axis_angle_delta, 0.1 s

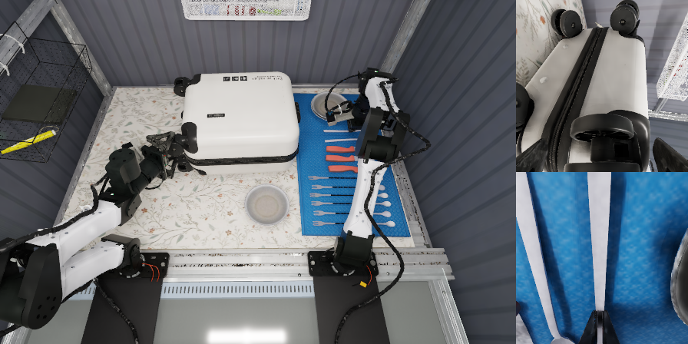R 489 -417 27, 6 0 -100, 100 -1 6, 6. L 310 197 164, 88 -42 -23, 20 -11 97, 93. Camera -179 -47 827, 52 -1 -86, -1 -100 1

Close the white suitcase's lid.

right position: 0.2 -0.3 -0.4; rotation: -0.07 -0.12 -0.99 1.1; gripper: 0.0
left position: 0.2 0.0 0.0; rotation: 0.77 0.22 0.60 0.4; gripper: 9.3
